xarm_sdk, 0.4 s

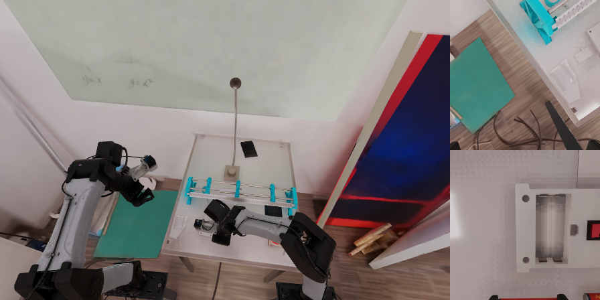R 189 28 29, 4 26 -97, 99 -11 1, 43. L 262 306 253, 32 -21 -92, -62 -79 -3, 94. Camera -64 -4 883, 65 3 -76, 7 -100 2
right.set_servo_cartesian([189.3, 28.3, 29.4, 179.5, -15.2, 84.1])
right.set_gripper_position(388)
left.set_servo_cartesian([261.6, 306.1, 253.2, -178.0, -22.5, -38.9])
left.set_gripper_position(842)

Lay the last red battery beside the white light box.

right.set_servo_cartesian([187.3, 26.7, 18.1, 180.4, -13.7, 83.9])
right.set_gripper_position(514)
left.set_servo_cartesian([261.4, 306.1, 253.2, -178.1, -22.5, -38.9])
left.set_gripper_position(848)
